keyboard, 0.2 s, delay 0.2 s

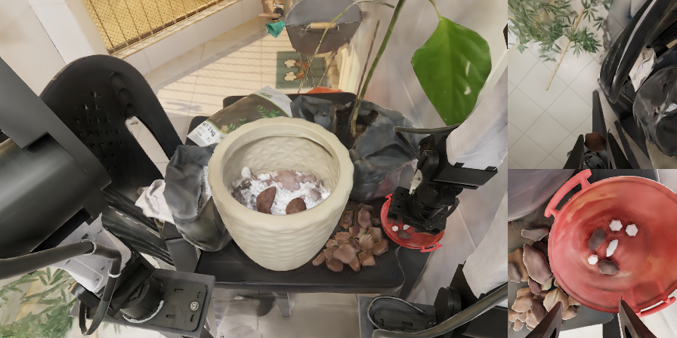R 285 631 336, -3 99 13, 91 8 -41, 52. L -417 351 294, -19 96 19, 68 0 73, 19. Camera 707, -6 77 63, 100 8 0

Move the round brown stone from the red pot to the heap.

R> d1 s1 x1 L> x19
